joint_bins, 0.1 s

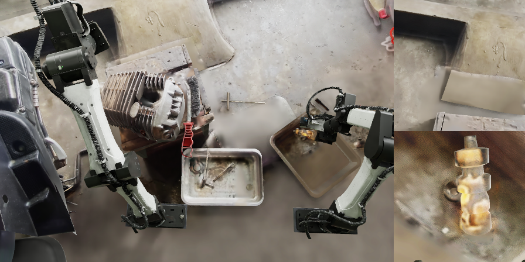R joints -12 134 66 -23 -5 -89, 344 -346 -259, 1 9 -100, 97 -22 -1, 66. L joints 17 116 144 -73 -2 -10, 471 442 235, 67 25 -70, 44 -89 11, 38. Camera 75 132 880, 22 3 -97, 3 -100 -2

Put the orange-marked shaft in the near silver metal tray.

128 128 127 129 128 128 179 128 128 128 128 128 128 101
